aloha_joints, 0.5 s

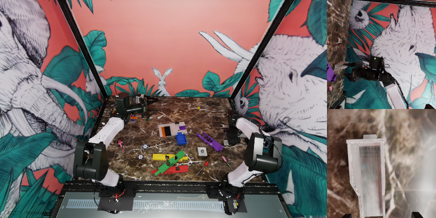R joints -10 95 63 -55 17 77, 279 -400 67, -1 -28 -96, -100 -4 2, 55. L joints -8 86 63 9 61 -82, 378 98 300, 34 -93 -11, 13 -7 99, 78. Camera -129 56 874, 64 -1 -77, 1 -100 1
[-0.139, 1.508, 1.098, 0.159, 1.061, -1.437, 0.80, -0.170, 1.659, 1.099, -0.963, 0.292, 1.347, 0.56]

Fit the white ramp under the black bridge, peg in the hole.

[-0.139, 1.508, 1.098, 0.159, 1.061, -1.437, 0.81, -0.193, 1.707, 1.026, -0.800, 0.295, 1.292, 0.55]
